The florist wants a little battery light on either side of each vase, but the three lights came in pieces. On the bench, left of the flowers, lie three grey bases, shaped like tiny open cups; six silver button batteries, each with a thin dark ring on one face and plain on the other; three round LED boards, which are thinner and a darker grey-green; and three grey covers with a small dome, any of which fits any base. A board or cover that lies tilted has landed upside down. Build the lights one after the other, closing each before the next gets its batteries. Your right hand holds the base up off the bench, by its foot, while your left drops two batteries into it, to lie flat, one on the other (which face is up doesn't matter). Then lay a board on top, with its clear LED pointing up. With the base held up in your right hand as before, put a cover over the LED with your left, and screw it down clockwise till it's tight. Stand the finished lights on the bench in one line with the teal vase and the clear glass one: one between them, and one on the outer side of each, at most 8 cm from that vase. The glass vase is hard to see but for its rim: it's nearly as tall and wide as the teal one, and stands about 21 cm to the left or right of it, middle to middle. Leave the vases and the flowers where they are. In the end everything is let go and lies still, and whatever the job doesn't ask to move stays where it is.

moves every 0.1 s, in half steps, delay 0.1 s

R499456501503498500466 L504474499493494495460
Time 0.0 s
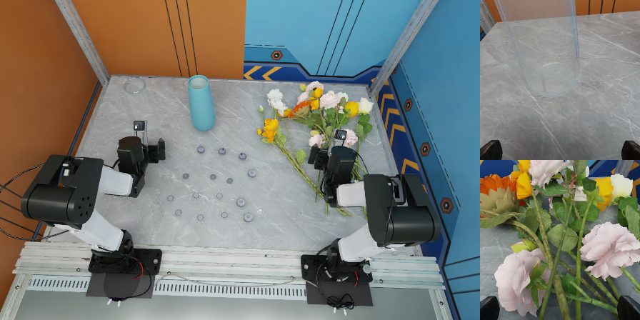C559 R584694378520540589598495480095 L425695386491541591599511505094

R497412503504498499466 L508448500486486491460
R481386512513492499481 L517436503482480487468
R465380524520488498500 L527440505481476485489
R457418521514486498500 L524480491471474486494
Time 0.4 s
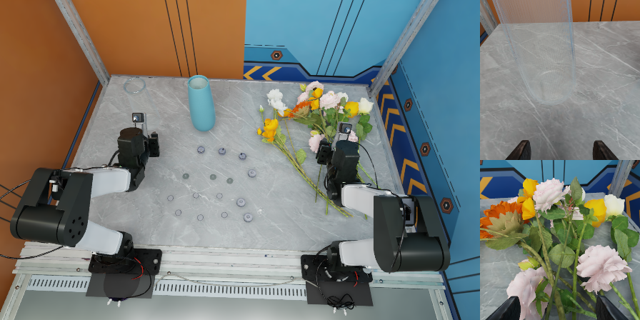C559 R583679379520533592598496480061 L429684388490544589599505509044

R438452525510484496500 L522512480462472489500
R428450531517484498500 L522510480465470489500
R423442541523484498500 L523502484471470489500
R423442547528486498500 L526504487471470489500
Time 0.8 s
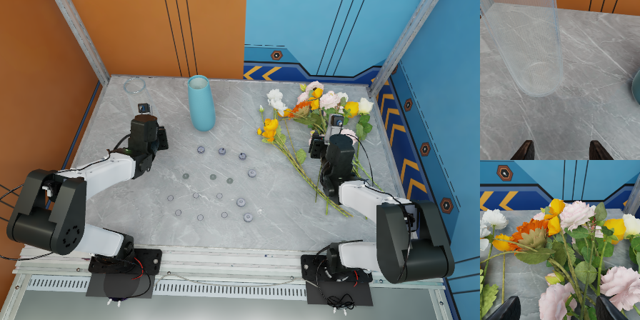C559 R572677381510532594599495491061 L436684387486558580598499518044

R423438549531488498500 L525514485469470490500
R423432549535488500500 L525514483469470490500
R422430551537488501500 L526512481471470492500
R422430551540490501500 L526510481471470492500
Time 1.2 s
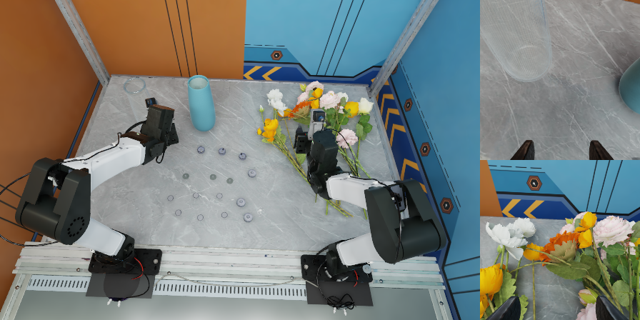C559 R558675388501523597600494500061 L444684387483570569595494529044

R419432548538490503500 L525508483471470492500
R418438546538488503500 L525510483471470492500
R418440546539488504500 L525510480471470492500
R418444546539488504500 L528510477471472492500
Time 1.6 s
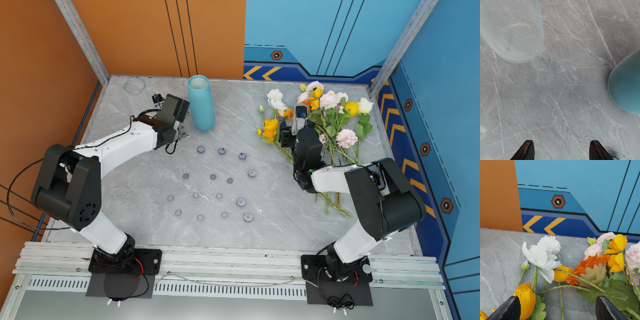C559 R546673394495514599599492506061 L450685387481578559591492540044

R416448545539488504500 L529510476469472493500
R415446543539488504500 L531510474468474492500
R416448542538488506500 L532510473468476492500
R415452538537486504500 L532514470466476490500
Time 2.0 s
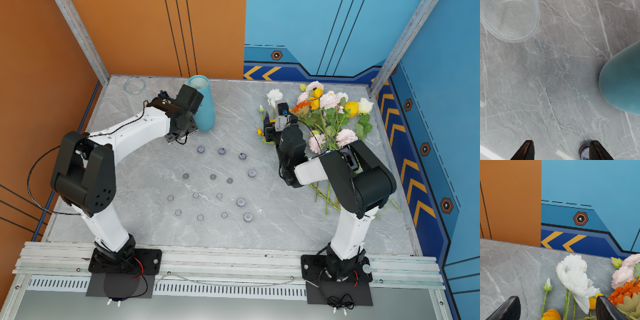C559 R533673401487503599599490513061 L456684388480585548586491551044

R415456538537486504500 L534514469466476490500
R415458535535486506500 L535516467466476490500
R441460522528490504500 L539524466462474489500
R464460509521492505500 L545530463458472487500
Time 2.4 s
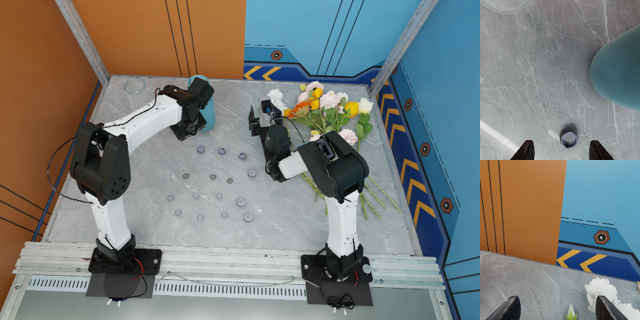C559 R521673407481492598598488518061 L464685388483592536579490561044

R486460499515494505500 L538544465454470486500
R489462500514496506500 L528550460455472487500
R489466500513496505500 L516546458459476491500
R490468501513496505500 L501540460469482496500
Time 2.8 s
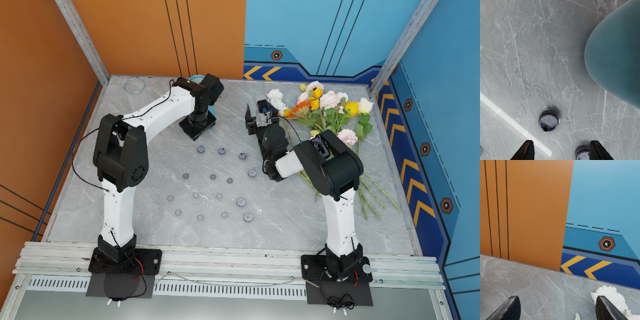C559 R520671407481489598598488518061 L471692387489597520570493571044

R490474501510496505500 L496532469479488501500
R492484500506496503500 L493528471486494502500
R494496500 L490530474486496505500
R497502500 L488534475486498505500
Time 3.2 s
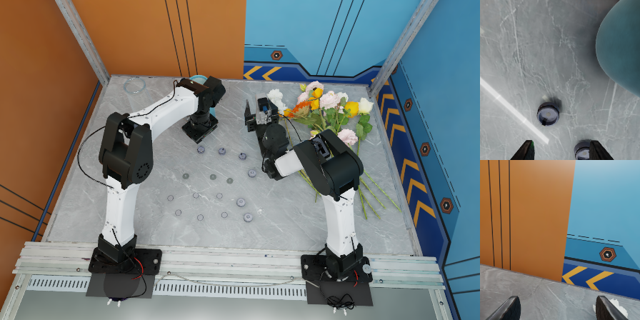C559 R519668408480484597598489519061 L472695386491598516567495574044

R497504500 L489534480488498505500
L488536478488498505500
L488534478487498507500
L489526480487498507500
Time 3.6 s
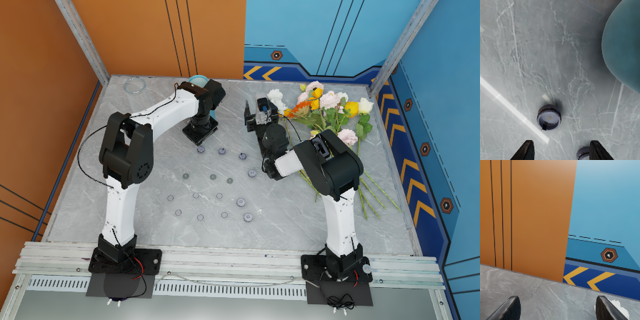C559 R519668407479484596598489519061 L472697386491598515567494574044

L489522480488498505500
L489518480488498505500
L488516478488498505500
L487516477488498508500
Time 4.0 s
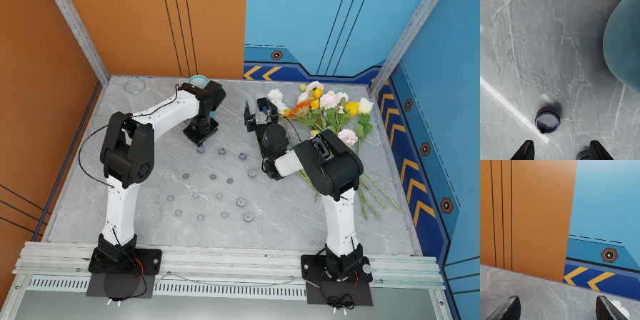C559 R519668408479484596598489519061 L473698386491598515567494574044

L487516477488498508500
L488514481490500507500
L491508487493500504500
L495500494
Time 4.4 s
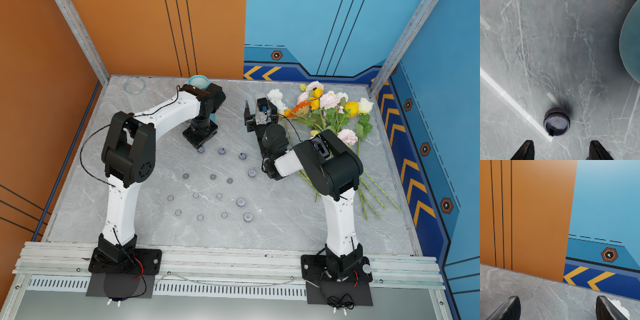C559 R519668408479484596598489519061 L471700384489599511566499575044

L497498497
hold
hold
hold
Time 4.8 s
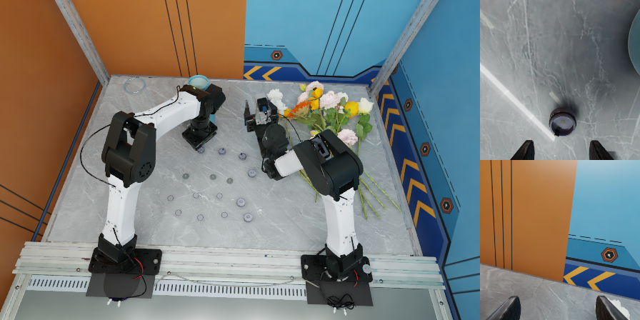C559 R519668408479484597597489519061 L471700383488599510566501575044

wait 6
L501508504
L501516504
L501522504
L503520506
L504520507
L505520509
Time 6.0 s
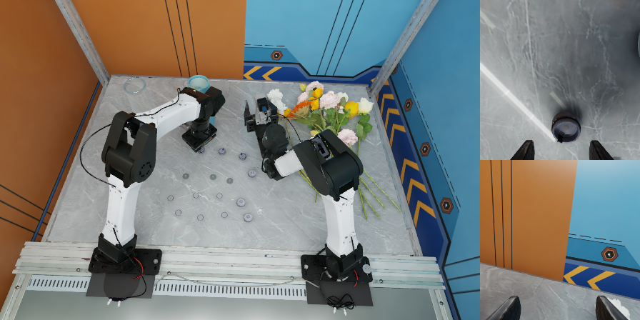C559 R519668408479484597597489519061 L471702383488599510566501575044

L504524507
L504528507
L504526507
L503522506
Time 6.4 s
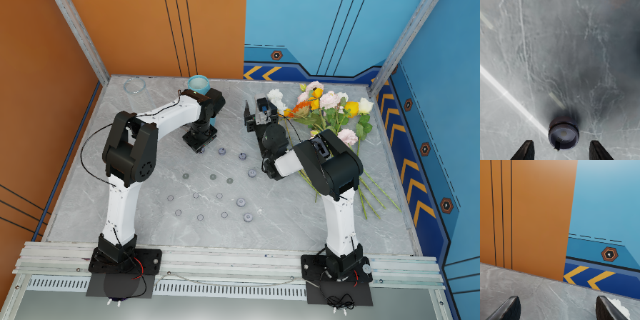C559 R519668408479484597597489519061 L471705383488599510566500575044

L503514506
L503510506
L503508506
L503508503
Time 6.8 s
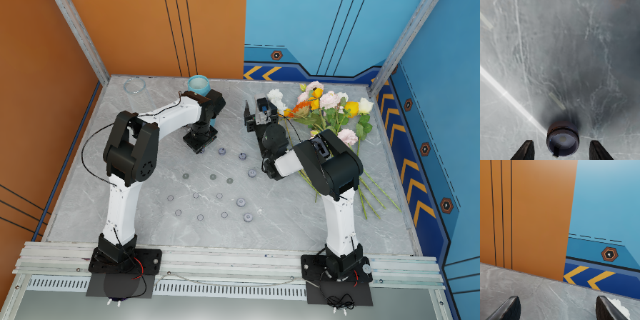C559 R519668408479484597597489519061 L471706383488599510566500575044

L503508503
L503504503
hold
hold
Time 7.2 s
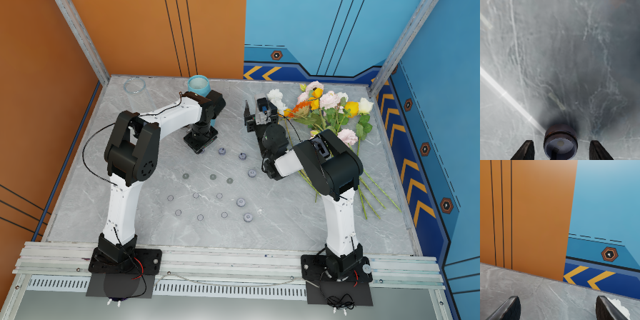C559 R519668408479484597597489519061 L471707384488599510566500575044

hold
hold
hold
L501498501500500500466
L501498501500500500466
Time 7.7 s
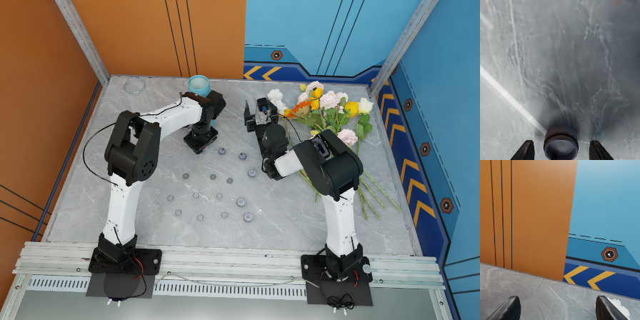C559 R519668408479484597597489519061 L471707384488599510566500575028

L501498501500500500482
L501498501500500500486
L501498501500500500486
L500498500500500500486
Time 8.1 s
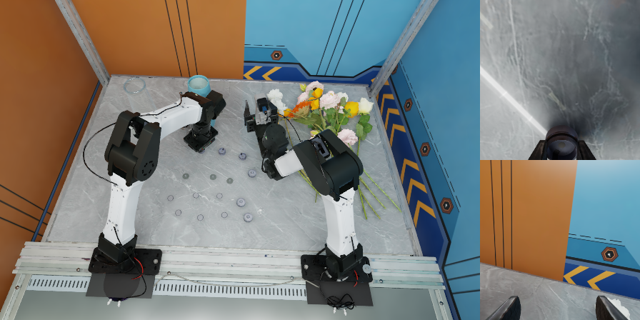C559 R519668408479484597597489519061 L471707384488599510566500575024

hold
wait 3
L497468497
L496438493500502497490
L495416494
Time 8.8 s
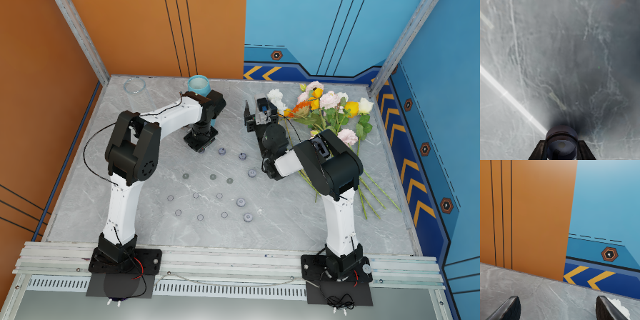C559 R519668408479484597597489519061 L471705384488599509566501575024

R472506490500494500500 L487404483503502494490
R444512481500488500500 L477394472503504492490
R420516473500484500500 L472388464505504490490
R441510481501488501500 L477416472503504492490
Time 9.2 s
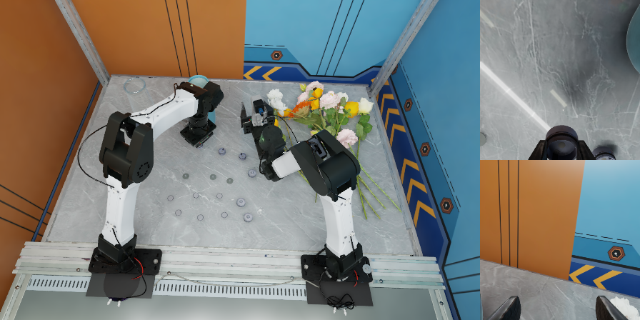C559 R511670405474486595596489525061 L469693382491599510568499574024

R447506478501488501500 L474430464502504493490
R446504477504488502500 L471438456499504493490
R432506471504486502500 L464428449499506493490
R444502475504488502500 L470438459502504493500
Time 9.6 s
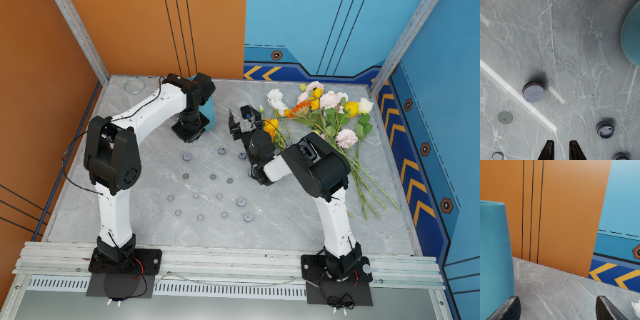C559 R501673401467487593594488532061 L466684377495599510569497573009

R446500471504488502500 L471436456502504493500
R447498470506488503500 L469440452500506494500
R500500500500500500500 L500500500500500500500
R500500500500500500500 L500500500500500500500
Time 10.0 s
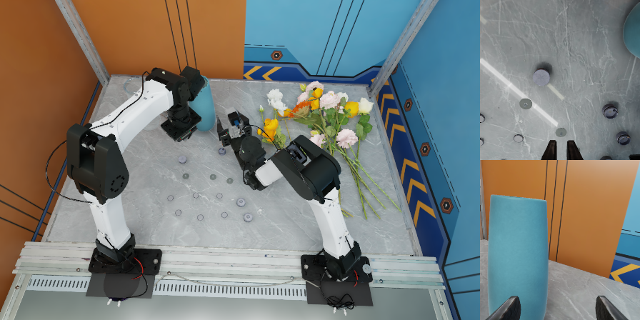C559 R492675397460487591592488538061 L462676373497599511570494571009

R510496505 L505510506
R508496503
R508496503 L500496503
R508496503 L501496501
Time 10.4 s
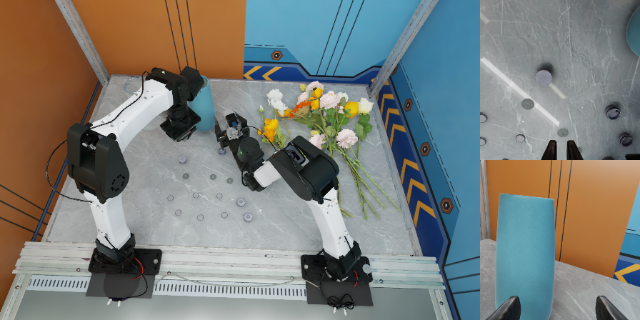C559 R492675397461487591592488538061 L462678374497600509570496572009

R518482478500494500484 L486516499501510499536
R524468453497486500484 L472534496499522499536
R524466453497486500491 L473532495496520498520
R519442453501474504500 L476532498499528496500
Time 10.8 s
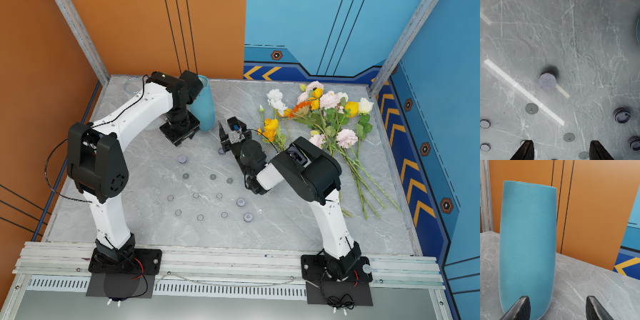C559 R495675392456491590590487542045 L459684373496600505574500567045

R516440452500462506500 L484532504502536493500
R521460440496452501500 L486552497497542494500
R517464433493446501500 L489556500496546496500
R510466425493442501500 L497558506497542494500
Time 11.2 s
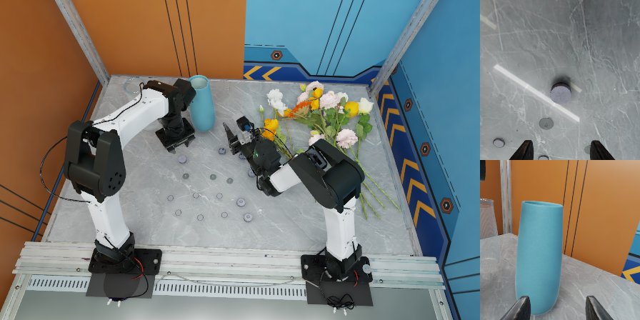C559 R499670386443492582582488556045 L456691371498600502584501555045

R506472421492440500500 L503566509497538494500
R507480417489438500500 L503554506497526497500
R507486414489438500500 L501538504499516499500
R509492413487438498500 L501518504501508499500
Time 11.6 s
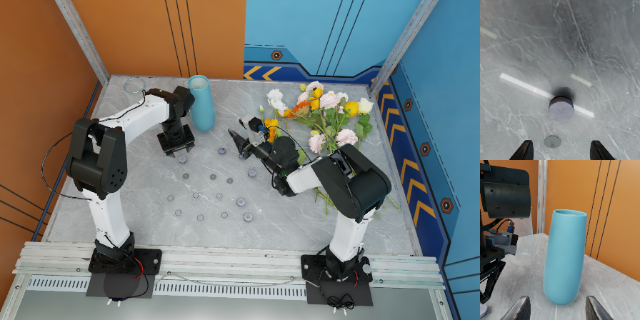C559 R502666377424494565565491575045 L456697372499600501591500542045

R509498410487438498500 L500510503
R512502407487438495500 L499510499
R513504406487438495500 L499510496
R513506409487440495500 L499508496
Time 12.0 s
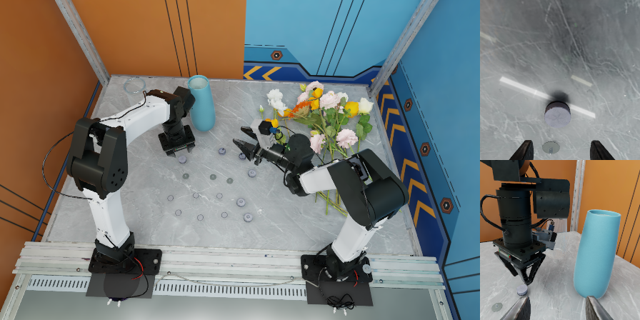C559 R504665367410497543544493590045 L456698373500600502592500540045

R512508416487446498500 L499504499
R511510424487452498500
R509510439489466497500
R510506449492472497500
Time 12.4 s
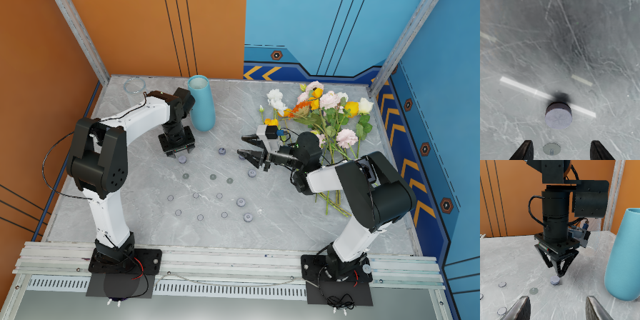C559 R505666359403499523523496597045 L456699372500600502592499540045

R512506454492476497500
R513506458492478497500
R514506459490480498500
R514506462490480498500
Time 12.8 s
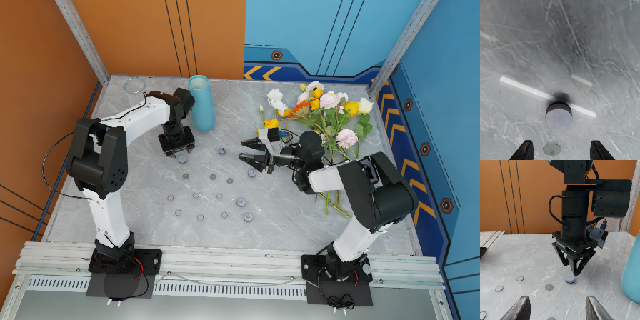C559 R506666355401499513513497599045 L456699372500600502592499540045

R514506462490482498500
R513506467492484497500
R511504474493488498500
R509504478493492498500
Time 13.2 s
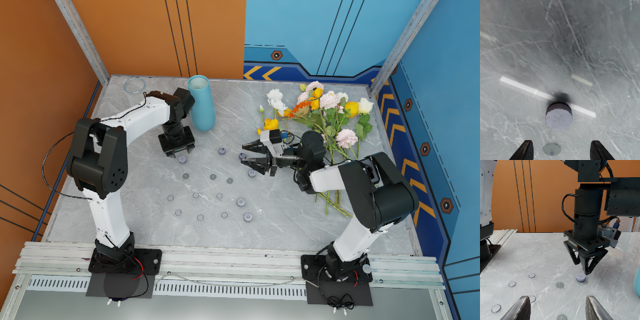C559 R507666352400500507507498600045 L456699372500600502592499540045

R509504483493494498500
R509504486493496498500
R509504486493498498500
R508504488493498498500
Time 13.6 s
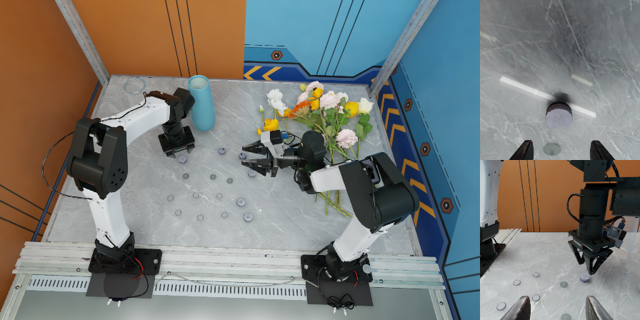C559 R507666351400500505505499600045 L456699372500600502592499540045

R503504492
R503504497
R501504501
hold
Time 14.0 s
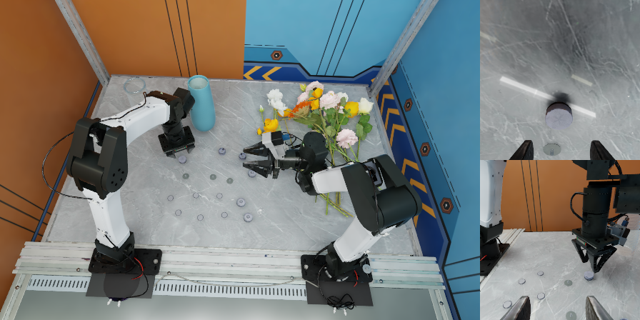C559 R508666350400500504504501600045 L456699372500600502592499540045

hold
hold
hold
L499514501
L500524503
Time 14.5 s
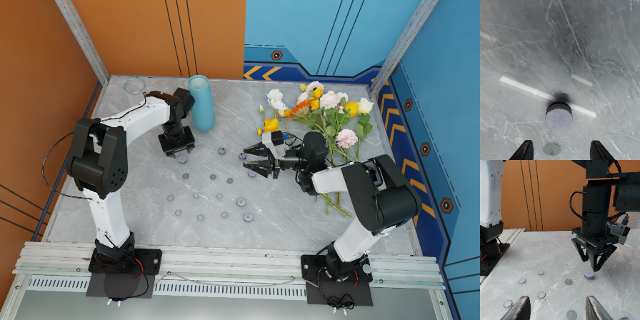C559 R508667350400501504504502600045 L456699372500600501592499540045

L501530504
L503524509
L504522510
L504520510
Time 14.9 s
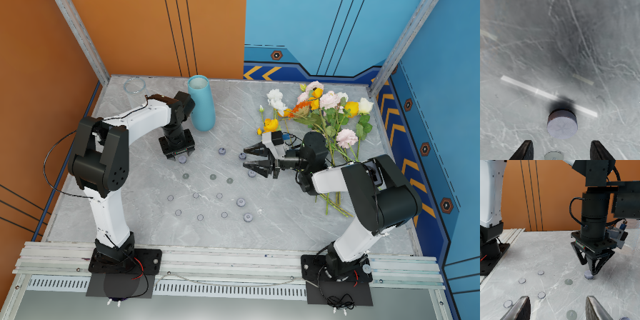C559 R508667350400501504504502600045 L456702372500600500592500540045

L503522509
L503524509
L501524510
L501520510
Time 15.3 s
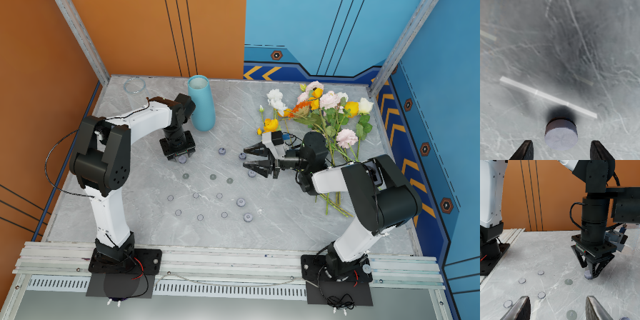C559 R508667350400501504504502600045 L456705372500600501592500540045

L503514509
L504508507
L504506507
L503504506
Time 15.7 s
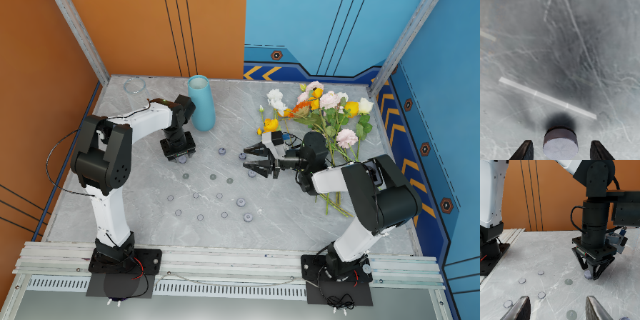C559 R508667350400501504504502600045 L456706373500600501591500541045

L503504506
L503504503
L503502503
hold
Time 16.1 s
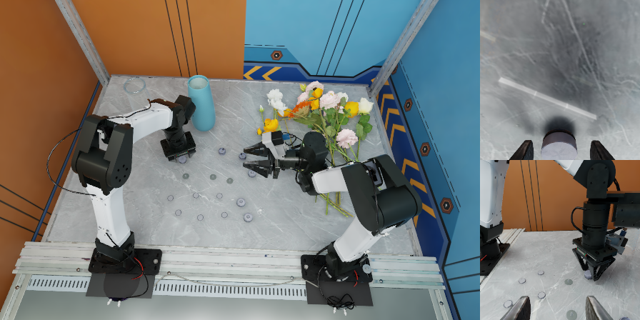C559 R508667350400501504504502600045 L456707373500600501591500541045

hold
hold
hold
L500500500500500500466
L500500500500500500466
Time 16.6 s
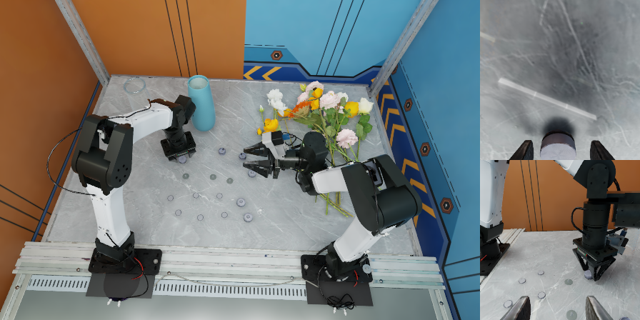C559 R508667350400501504504502600045 L456707373500600501591499540030

L500500500500500500482
L500500500500500500487
L500500500500500500487
L500500500500500500487
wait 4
L501466499503498494490
L506434497509496489490
L513422493518492478490
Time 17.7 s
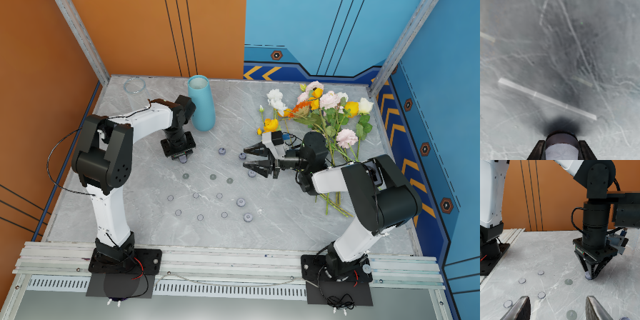C559 R508667350400501504504502600045 L456707373501600501591499540025

L520410495528488466490
L524418491534486457490
L531432493534486455490
L540442499533490450490
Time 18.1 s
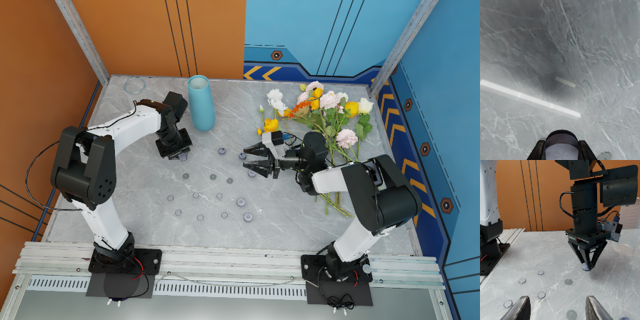C559 R508667350400501504504502600045 L458696369516598512588480543025

L548442505536492448490
L552440506536496445490
L555438506535500443490
L559434508535502440490
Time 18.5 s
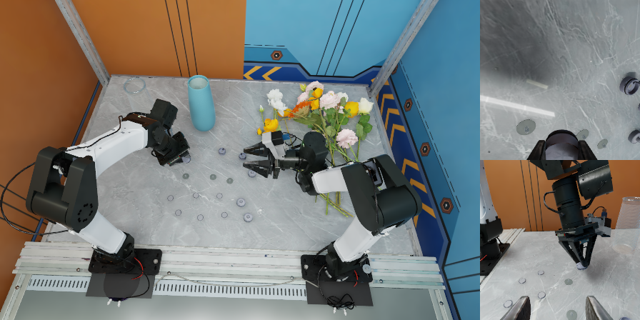C559 R508667350400501504504502600045 L463693365536590523580457542025

L559434508533506439490
L561430504533508439490
L561426504532512438490
L562422502532516438490
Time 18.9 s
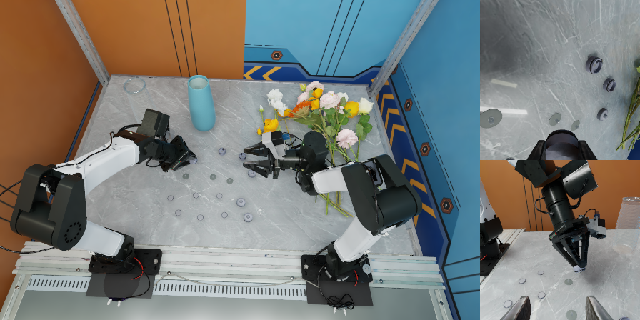C559 R508667350400501504504502600045 L469690362557576530568436536025

L561420501532518438490
L561418498529520437490
L560414497529524437490
L558410495529526437490
